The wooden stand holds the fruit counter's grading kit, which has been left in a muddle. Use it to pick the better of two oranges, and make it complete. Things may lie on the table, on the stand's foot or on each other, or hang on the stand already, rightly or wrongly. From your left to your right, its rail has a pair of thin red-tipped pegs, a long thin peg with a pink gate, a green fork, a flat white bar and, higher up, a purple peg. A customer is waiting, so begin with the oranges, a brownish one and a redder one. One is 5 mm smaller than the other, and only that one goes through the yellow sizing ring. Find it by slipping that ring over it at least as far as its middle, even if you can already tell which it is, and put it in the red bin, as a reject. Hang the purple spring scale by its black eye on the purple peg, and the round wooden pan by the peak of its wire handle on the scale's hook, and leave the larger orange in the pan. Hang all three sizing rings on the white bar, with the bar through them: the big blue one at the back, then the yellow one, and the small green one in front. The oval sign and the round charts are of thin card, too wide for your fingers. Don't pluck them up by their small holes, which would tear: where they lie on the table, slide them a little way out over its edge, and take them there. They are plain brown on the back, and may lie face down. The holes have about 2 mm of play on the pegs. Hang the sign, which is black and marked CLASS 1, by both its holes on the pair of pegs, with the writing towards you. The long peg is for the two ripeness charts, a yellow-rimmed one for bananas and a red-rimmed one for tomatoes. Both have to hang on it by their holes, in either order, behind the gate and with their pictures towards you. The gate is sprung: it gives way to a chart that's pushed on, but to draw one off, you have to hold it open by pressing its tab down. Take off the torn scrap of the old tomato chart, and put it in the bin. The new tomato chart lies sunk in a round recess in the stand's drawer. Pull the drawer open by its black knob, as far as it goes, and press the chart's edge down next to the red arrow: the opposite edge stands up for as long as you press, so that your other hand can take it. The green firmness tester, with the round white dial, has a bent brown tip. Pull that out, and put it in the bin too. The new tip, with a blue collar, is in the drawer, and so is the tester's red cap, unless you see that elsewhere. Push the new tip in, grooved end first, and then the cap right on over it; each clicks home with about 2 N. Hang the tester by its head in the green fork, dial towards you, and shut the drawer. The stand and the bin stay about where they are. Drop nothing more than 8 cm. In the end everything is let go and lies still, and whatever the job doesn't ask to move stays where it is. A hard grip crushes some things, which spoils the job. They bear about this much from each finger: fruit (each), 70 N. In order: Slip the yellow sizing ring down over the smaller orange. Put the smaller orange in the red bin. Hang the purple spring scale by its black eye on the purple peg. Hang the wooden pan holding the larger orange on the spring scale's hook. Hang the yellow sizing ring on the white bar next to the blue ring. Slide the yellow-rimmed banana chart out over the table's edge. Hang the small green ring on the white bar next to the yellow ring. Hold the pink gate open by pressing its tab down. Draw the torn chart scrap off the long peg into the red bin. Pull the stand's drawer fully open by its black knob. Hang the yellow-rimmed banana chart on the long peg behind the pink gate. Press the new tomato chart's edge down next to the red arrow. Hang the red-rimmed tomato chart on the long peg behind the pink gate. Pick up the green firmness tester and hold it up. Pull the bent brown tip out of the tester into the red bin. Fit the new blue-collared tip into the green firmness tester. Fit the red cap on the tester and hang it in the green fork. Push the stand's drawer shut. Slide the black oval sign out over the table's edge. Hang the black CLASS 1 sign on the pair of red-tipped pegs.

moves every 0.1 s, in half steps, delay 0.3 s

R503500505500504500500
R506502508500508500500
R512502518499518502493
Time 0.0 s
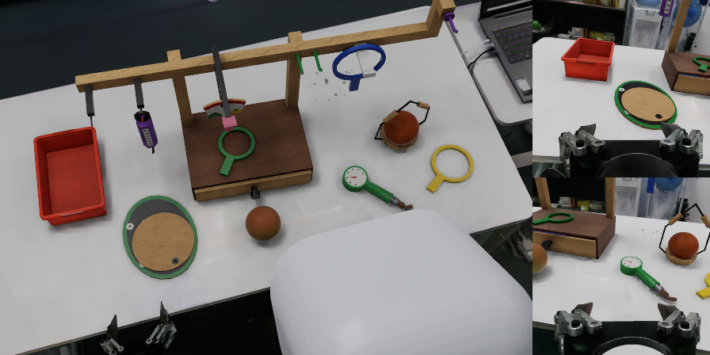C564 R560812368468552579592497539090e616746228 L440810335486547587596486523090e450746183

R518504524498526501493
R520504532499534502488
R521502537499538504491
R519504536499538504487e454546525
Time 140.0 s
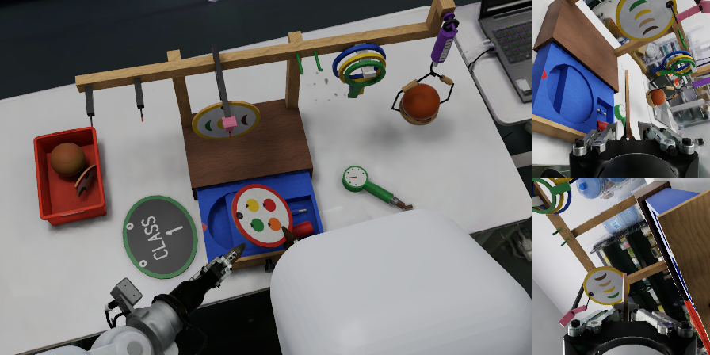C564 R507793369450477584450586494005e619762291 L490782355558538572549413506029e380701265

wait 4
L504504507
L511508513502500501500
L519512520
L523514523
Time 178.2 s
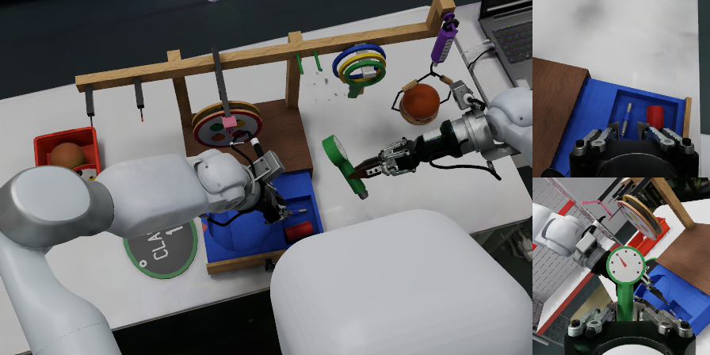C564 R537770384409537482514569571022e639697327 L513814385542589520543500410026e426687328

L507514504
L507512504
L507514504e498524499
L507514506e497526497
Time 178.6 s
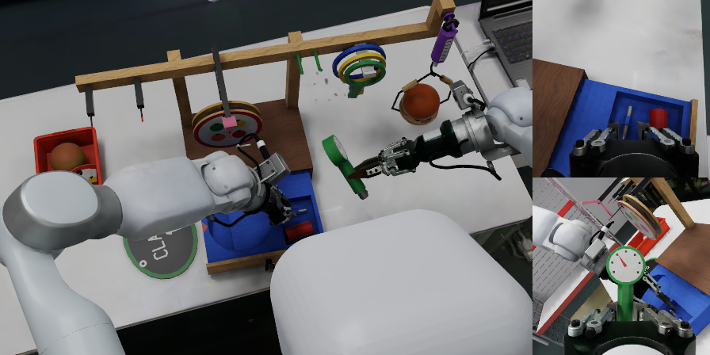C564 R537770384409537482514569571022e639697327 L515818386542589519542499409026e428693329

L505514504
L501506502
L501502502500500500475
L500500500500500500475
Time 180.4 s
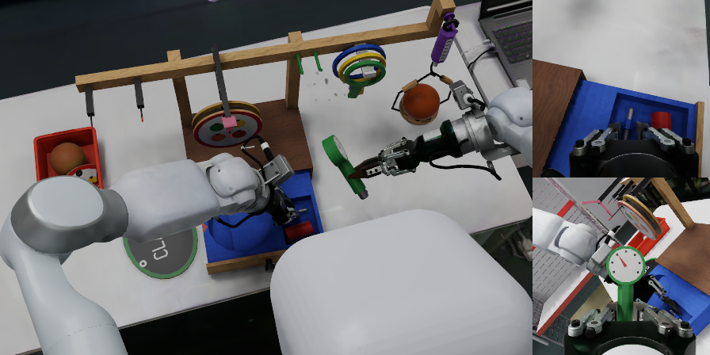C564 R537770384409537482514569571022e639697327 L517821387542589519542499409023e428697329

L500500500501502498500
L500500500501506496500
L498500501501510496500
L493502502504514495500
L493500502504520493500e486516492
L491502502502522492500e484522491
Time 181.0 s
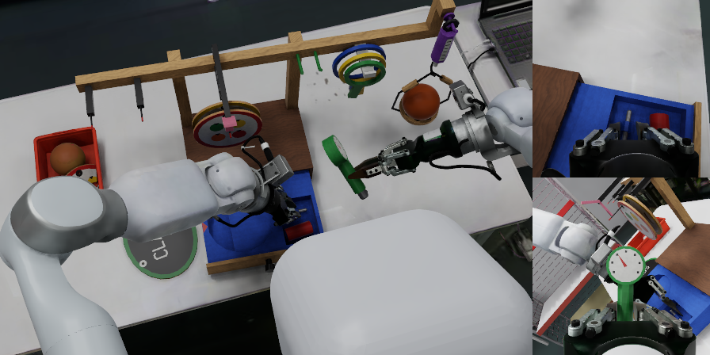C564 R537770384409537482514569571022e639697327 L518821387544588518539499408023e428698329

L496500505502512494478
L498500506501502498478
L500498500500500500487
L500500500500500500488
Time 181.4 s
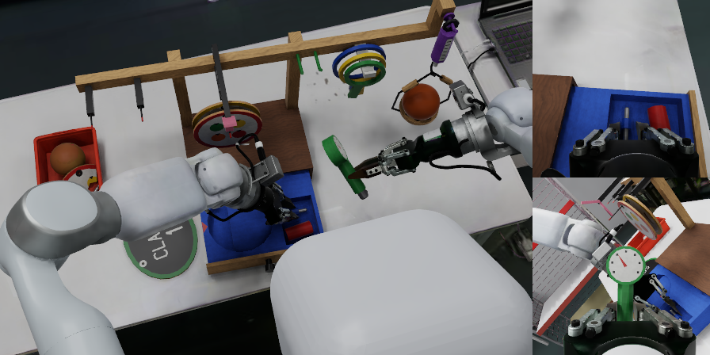C564 R537770384409537482514569571022e639697327 L517821387550585513526499404018e426700328

L500500500500500500488
L500500500501500498488
hold
hold
hold
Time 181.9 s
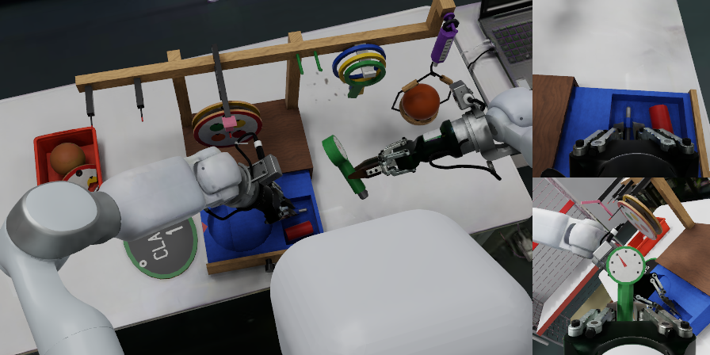C564 R537770384409537482514569571022e639697327 L517821387551585513526499403013e426700328

hold
L500494500
L500488500
L501476496
L502464494
L503456490506506502490e473484486
L502454486512512503490e471484484
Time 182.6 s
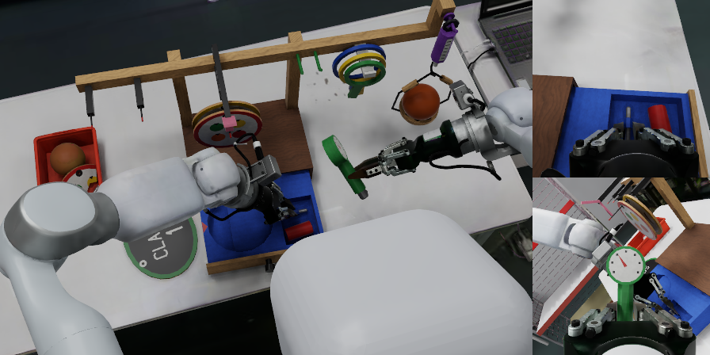C564 R537770384409537482514569571022e639697327 L517820386551585513526499403013e425700328

L507456483516518502490
L505460483520524503490
L503466482524528504490
L499470481525528507490
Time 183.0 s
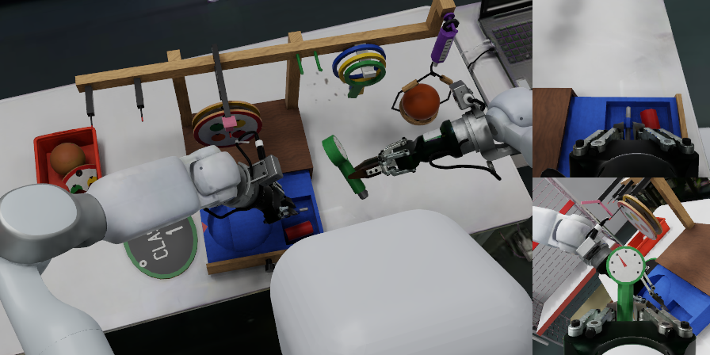C564 R537770384409537482514569571022e639697327 L517813384551585515520505402013e421696325

L500470479523528506490
L501468480523530506490e481478486
L499470481525530507490e481480485
L503468480524528504490
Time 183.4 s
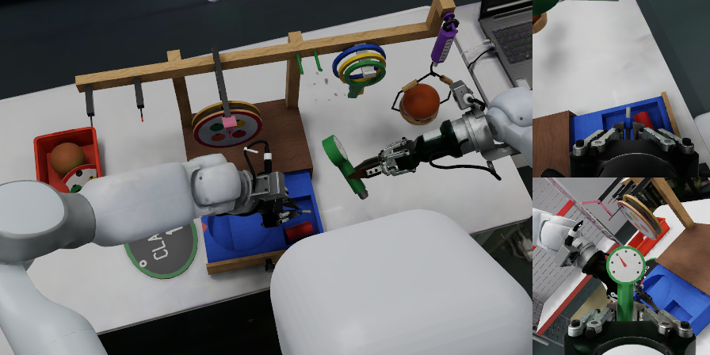C564 R537770384409537482514569571022e639697327 L517806381551584519500522402013e419690324

L503468480524528504490
L499470481525530507490
L499470481525530507490
L499470481525528507490
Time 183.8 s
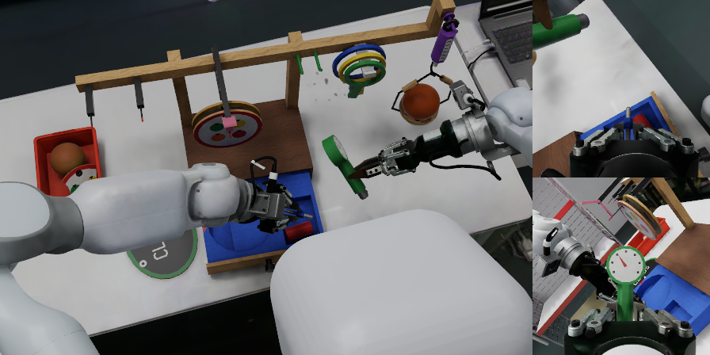C564 R537770384409537482514569571022e639697327 L518800377552582523478539410013e416684322

Re496490505 L499470481523528506490
Re496490505 L500470479523530506490e488476484
R497504497 L498470483525528507490e486478484
R489506495 L501470482524528504490
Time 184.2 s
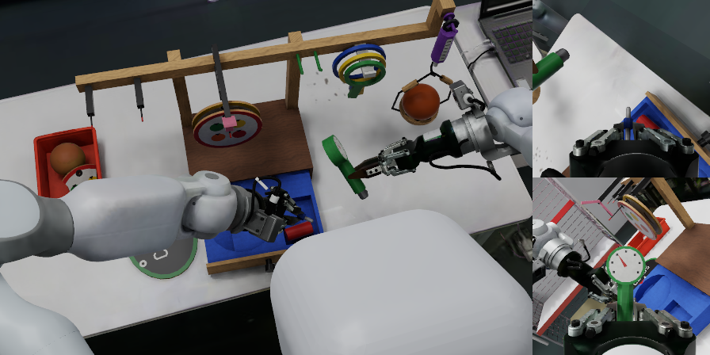C564 R537770384409537482514569571022e639697327 L518794374553580527458553426013e415678320

R475512485 L501468480524530504490
R464514480 L498470483525528507490
R454518473 L499472481525528507490
R450520472 L500472479523528506490
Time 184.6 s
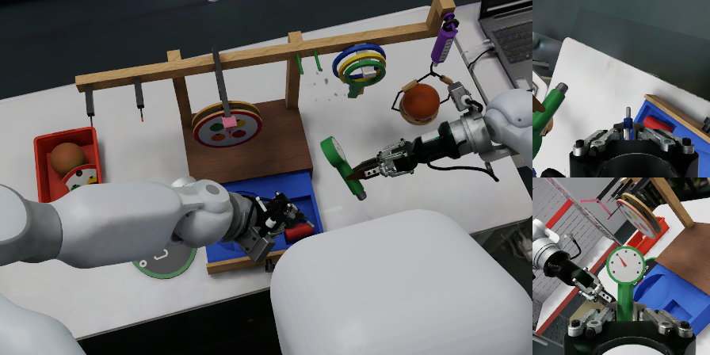C564 R536771384409537483515569571022e639697328 L519789370556577529442562447013e413673317

R467512478 L497482487514516504490
R472510482 L498484493510512503490
R471514486 L495484496510512503490
R468512479 L494482498510510503490e489492487
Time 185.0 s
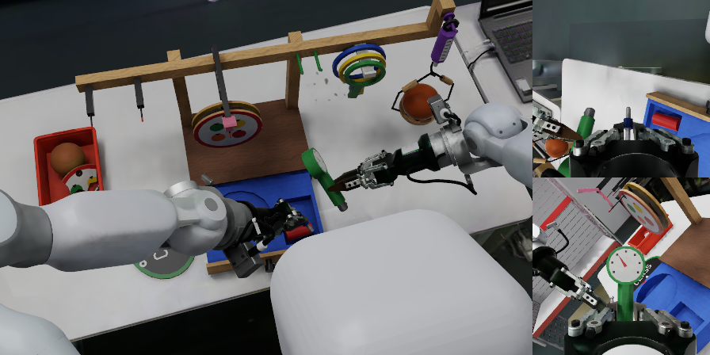C564 R527775379409537482515569571022e637698329 L519783367559575531431566471013e412667314

R479508486 L496488499508508502490
R484506489 L498490499506506502490
R484506491 L498490501504504501490
R484506491 L495490503504504501490
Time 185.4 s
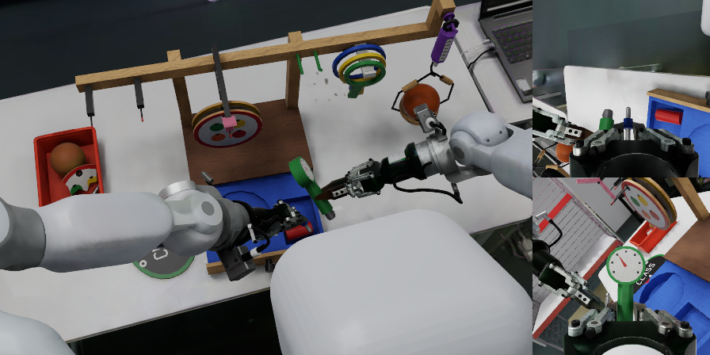C564 R522777377409537482515569571022e636699331 L518781366560574531428567481013e411665312

R486506492 L495490503
R488506492e500510500 L495492503502502501490
R489504493e501510498 L495492505
R489504493 L492492506
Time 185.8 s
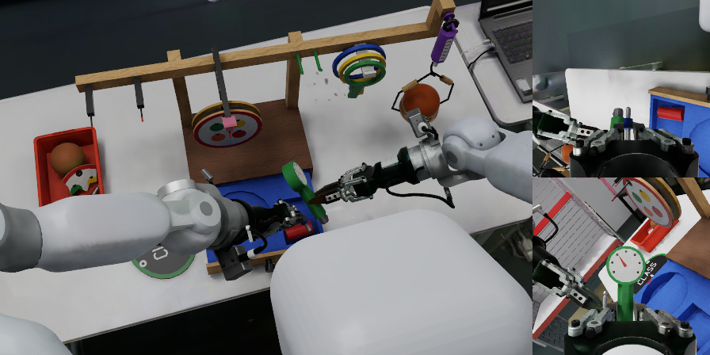C564 R519778375409537482514569571022e636699331 L518779366560573531427567485013e411664311

R495502495 L494494507
R497500495 L496498505
hold
hold
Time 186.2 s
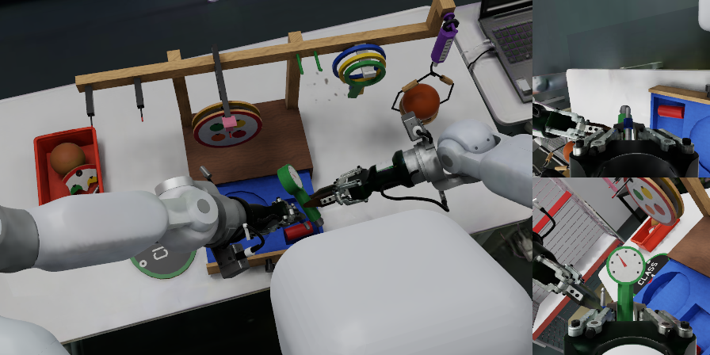C564 R517779374409537482514569571022e635701331 L517778367561573531427567486013e410664311

hold
hold
hold
hold
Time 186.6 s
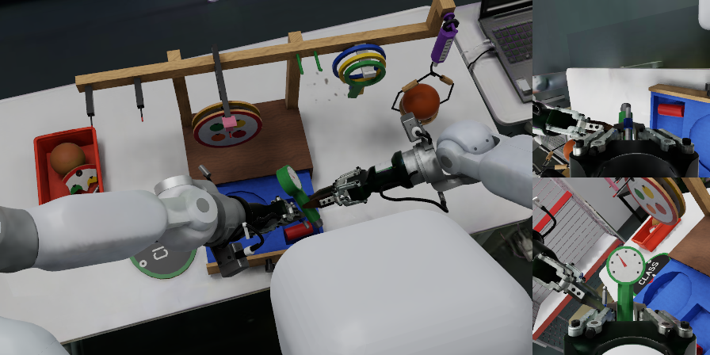C564 R517779374409537482514569571022e635701331 L517778367561573531427567486013e410663311

R496496505
R492492508
R483484516
R477478523
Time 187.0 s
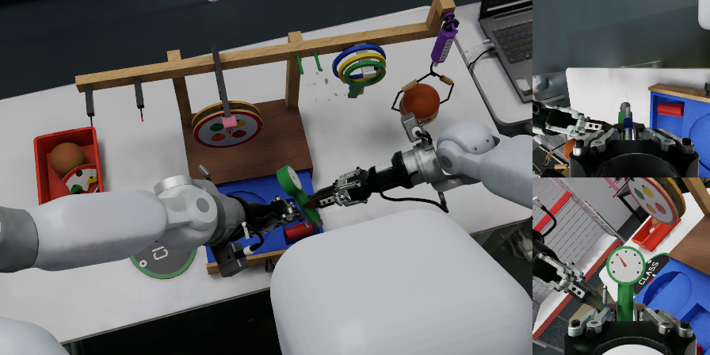C564 R516779374409537482514569571022e635701332 L517778367561573531427567486013e410663311

R471468531
R466464534
R464460534
R465462530
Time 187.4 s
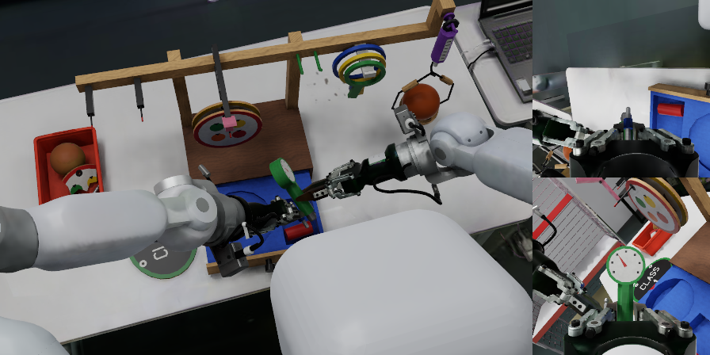C564 R513776377409537482514570570022e633700334 L517778367561573531427567486013e410663311

R470466519
R471470509
R477476494
R480478484
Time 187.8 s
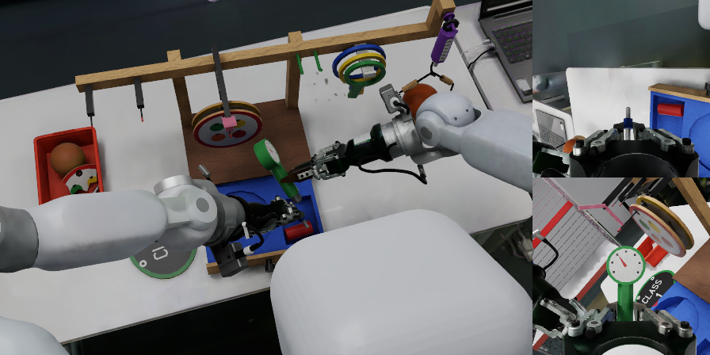C564 R506769383409537482514569570022e630699338 L517778367561573531427567486013e410663311

R491488487
R501494496
R503500503
hold
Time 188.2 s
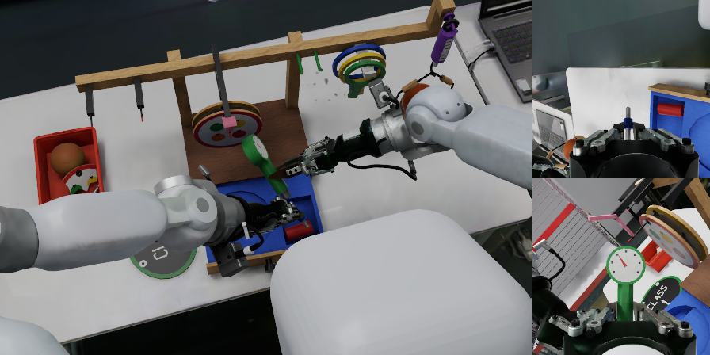C564 R501764381409537482514569571022e629698339 L517778367561573531427567486013e410663311

hold
L498500499
L498498499
L496496501
L495496503
L493496504
L492496506
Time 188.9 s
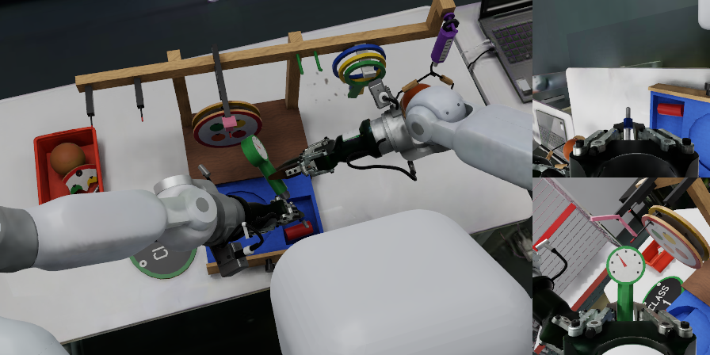C564 R501764381409537482514569571022e629698339 L517777367561573531427567486013e410663310

L493494509
L494496507
L494496507
L492494506
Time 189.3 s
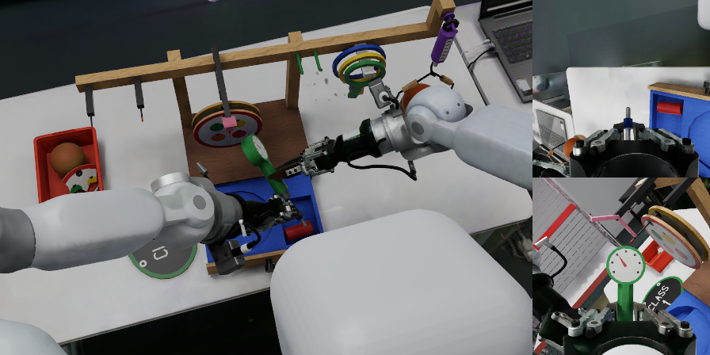C564 R501764381409537482514569571022e629698339 L516777368561573531427567486013e410663310

L491492510
L491492512
L491494510
L491492512
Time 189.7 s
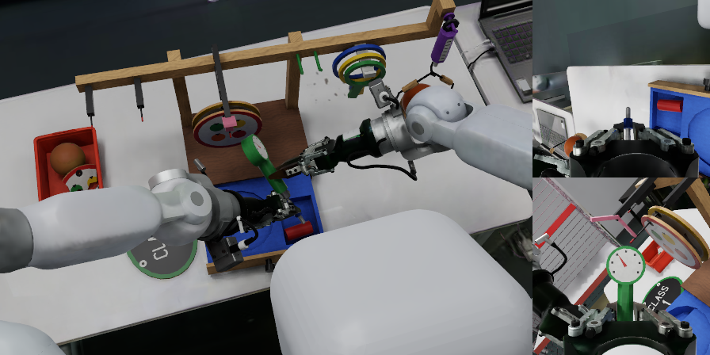C564 R501764381409537482514569571022e629698339 L515776369561573531427567486013e409662309

R502504499 L488490515
R502504499 L487490517
R502506499 L486490521
R504506499 L486490521
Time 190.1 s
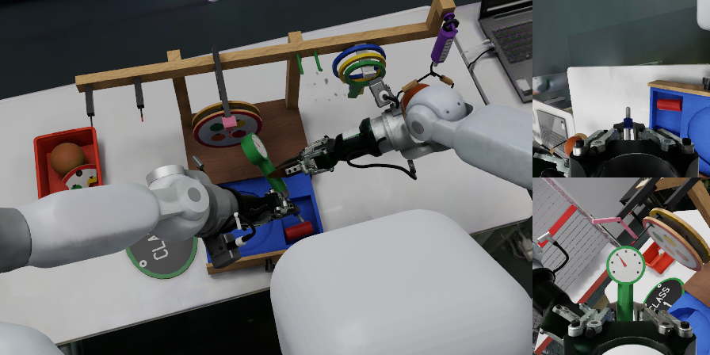C564 R501763382409536482514569571022e629698338 L514775369561573530427567486013e409662309

L491492510
L491492510
L491492510
L491494510
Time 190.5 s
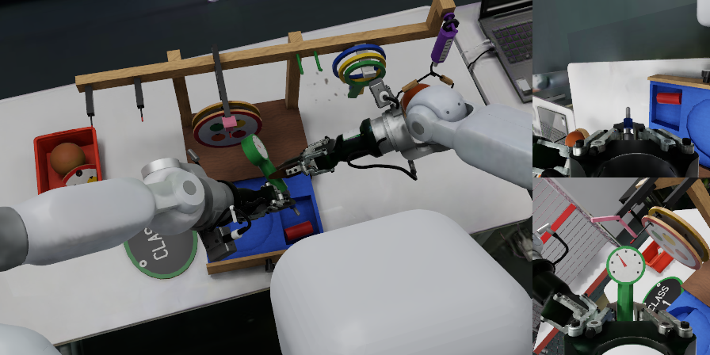C564 R501764381409537482514569571022e630698338 L512773372561573531427567486013e409661308

L491496510
L493496511
L493496511
L493496511
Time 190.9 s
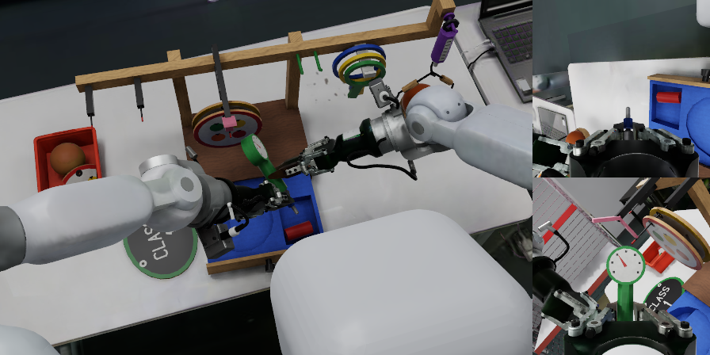C564 R501763381409537482514569571022e630698338 L512773372561573530427567486013e408661307

L493496509
L493496509
L493496511
R502504501 L493498509
R502504501 L493498509
R502504501 L493498509
R502504501 L496498507
R502504501 L497500503
R502504501 L499502502
R502504501 L500504500
R502504499 L500504500502498501514
R502504499 L500504500502500501508
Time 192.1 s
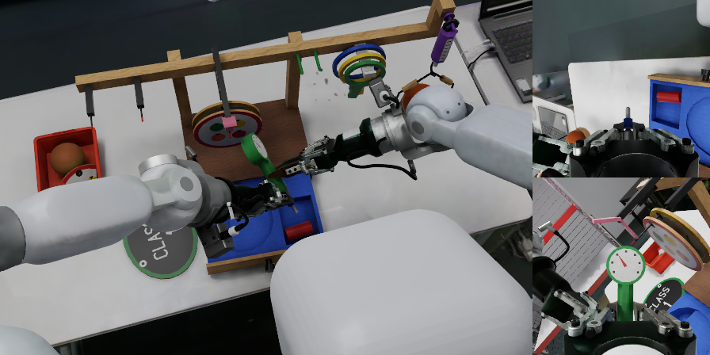C564 R501763381409536482514569571022e630698338 L512772372561573530427567486013e408661307

L501502498500500500505
R496494501 L501502496
R496494501 L501504496
R496494501 L501504496
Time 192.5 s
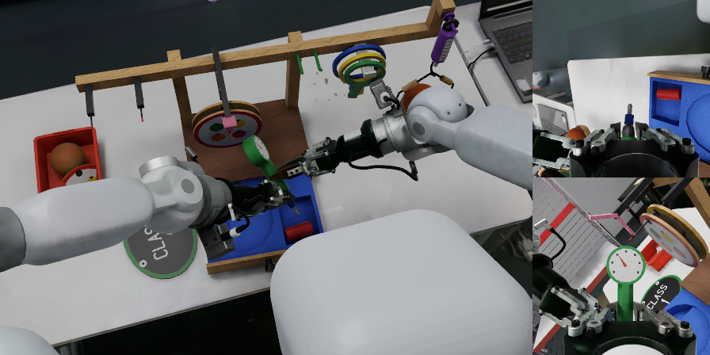C564 R502764381409538482515569571022e630698338 L512772373560573532427567487020e408661307

R496496499 L504506493
R496498499 L505506491
L507506491
L507506491
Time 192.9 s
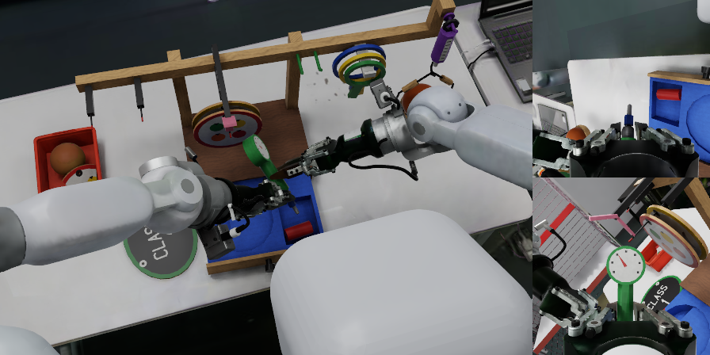C564 R502764381409537482515569571022e630698338 L512772373560573532427567486020e408661307

L504506493500500500481
L504504495500500500481
L502502499500500500488
L502502499500502500488
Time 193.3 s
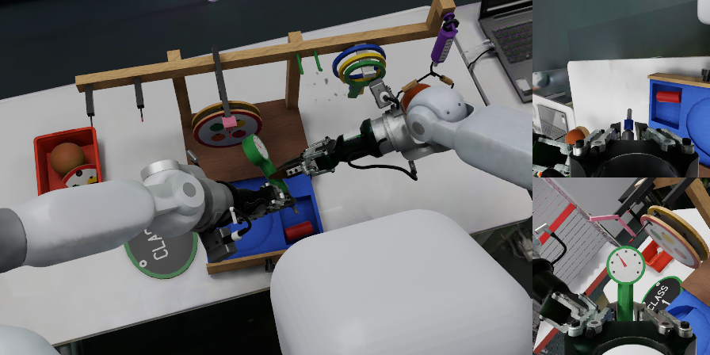C564 R501764381409537482514569571022e630698338 L512773372560573532427567486016e408661308

L502502499500502500488
hold
hold
hold
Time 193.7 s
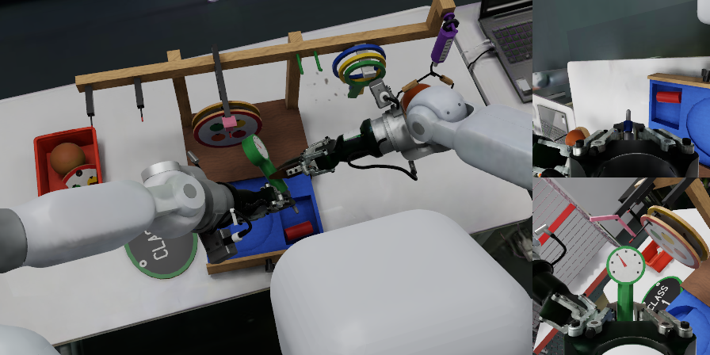C564 R501764382409537482514569571022e630698338 L512773372560573532427567487013e408661308

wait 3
L499498502
L496496505
L496494507
L493492511
L492490514
L491488516
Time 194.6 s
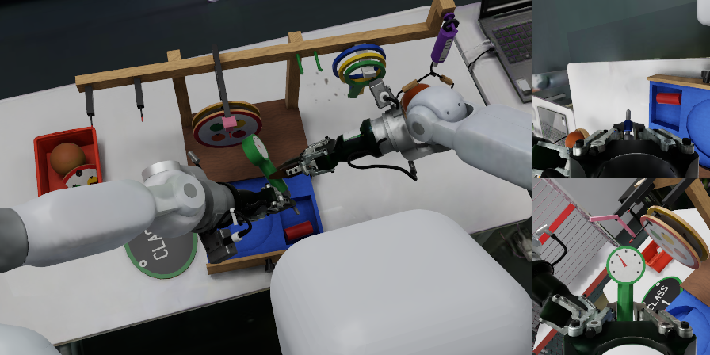C564 R501764382409537482514569571022e630698338 L513774371561573531427567487013e408661308

L491488516
L491488516
L491490516
L494490515
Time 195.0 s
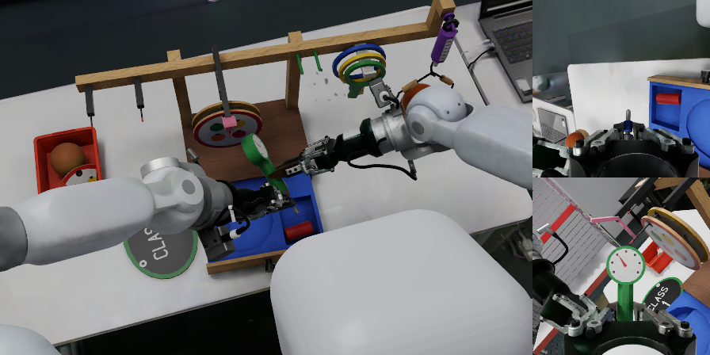C564 R501764382409537482514569571022e630698338 L512773372561573530427567487013e408661308

L494492513
L495492511
L495492511
L495492511
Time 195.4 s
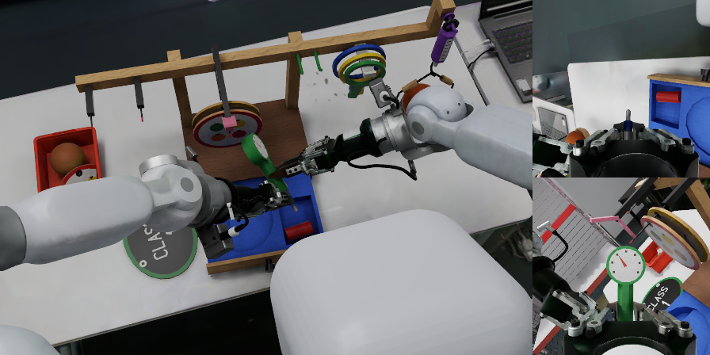C564 R501764382409537482514569571022e630698338 L512773372561573530427567487013e408661307

L495494511
L495494509
L495494509
L495494509502498501517
L495494509502498501517
L497496510502498501514
R501498504 L502504494
R501498504 L502504492
R501500504 L502504494
R501500504 L501502496
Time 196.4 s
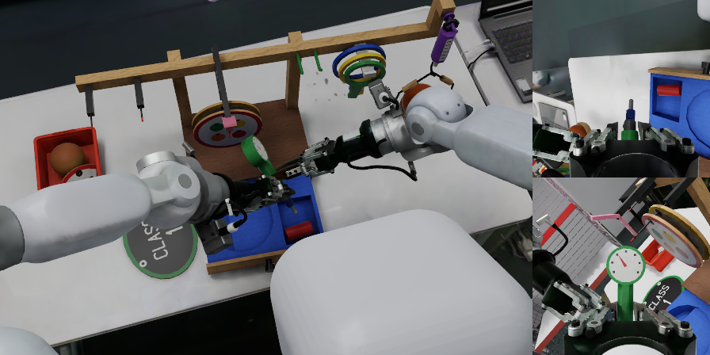C564 R501764381409537482514570570022e630698338 L511771375560573532427567487028e408660307

L496496493
L492490490
L484482483496498499500
L477478477494496498500
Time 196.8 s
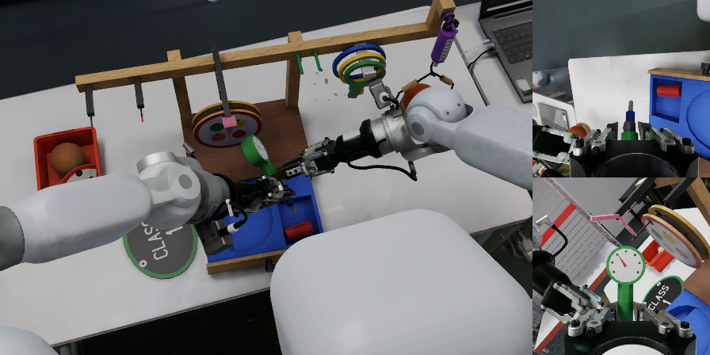C564 R501764381409537482514569571022e630698338 L511771374560573532427567487028e408660306

L483490471490488497500
Re496486505 L494502463485482496500
R505500504499506502490e505486495 L504520454481478495500
R509500505499510502490 L511528453479472494500
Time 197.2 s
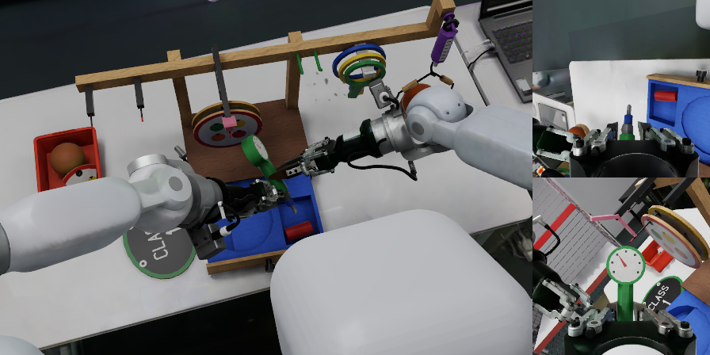C564 R501764381409537482514569571022e630698338 L508769370560573531428567482028e405659303

R520502510500522506490 L515536446474472495500
R527502516500532508490 L517536447474472495500e489536509
R532506513499536510490 L518534451477472494500e487542509
R528502512499536510490 L521534448475472491500
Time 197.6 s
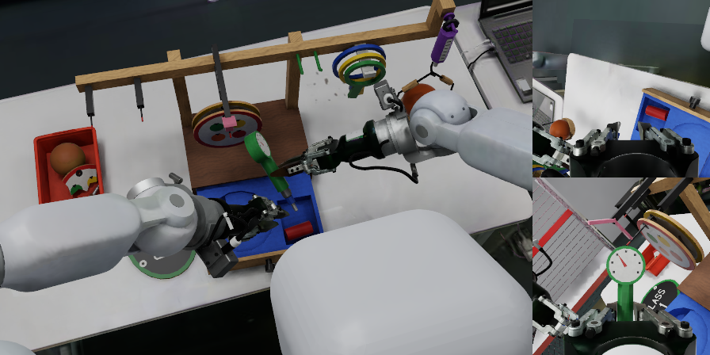C564 R502764383408536486516569570022e630697338 L508772364558575532434566463028e404659301

R528504512497536510490 L521534448477472494505
R530502512499536510490 L520534450477472494505
R530506510499536510490 L518534457475472493500
R530506510499536512490 L515534469475472493500
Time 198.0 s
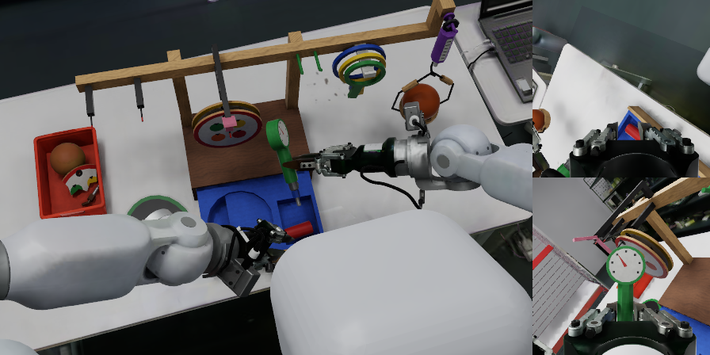C564 R509764389405529514531570564022e639698326 L511780353553579530450558436029e402667304

R528506512497536512490 L509532496477472492500
R530508512497536510490 L504534516477470494500
R530506510499536510490 L495534542479468494500
R530508510497536510490 L494532552479470494500
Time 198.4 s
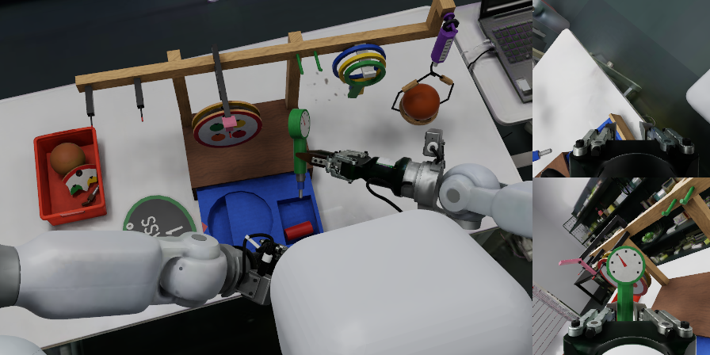C564 R515764393411521540542572555022e644699319 L514787345551582527468547418033e402675307

R528510510497536510490e501520496 L490534559479470494500
R528508512499536510490e498526501 L490534558479470494500
R525508513499536512490 L489536555476468496500
R523506513499534512490 L491534556476470496500
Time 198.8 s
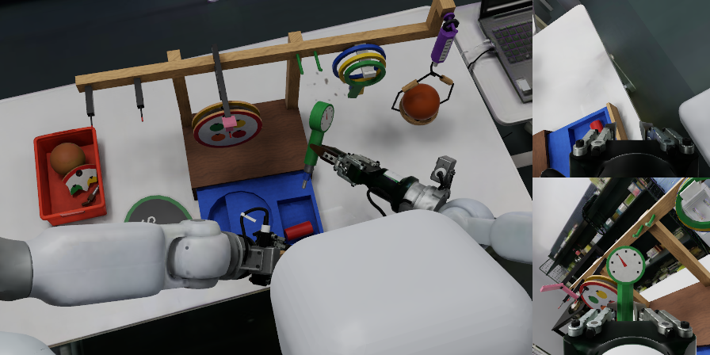C564 R522764398424515563550575543022e645700317 L513793352549584524489533406033e403682310

R512506503498520508490 L496520538488482497500
R508506502498516506490 L493518533490484497500
R514504508498518506490 L496520530486482496500e518500517
R509504505498516506490 L492522535486482496500e521496520
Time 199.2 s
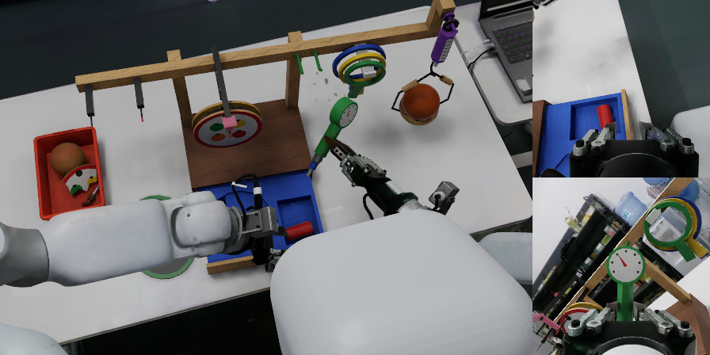C564 R528765402441510580554579530022e643706318 L511800362547586520510517402033e405689313

R510502503499512504490 L491514525494488500500
R504502499499508504490 L492512523494490500500
R502500499 L497510518492492498500
R501502498499504502490 L495510519494492498500
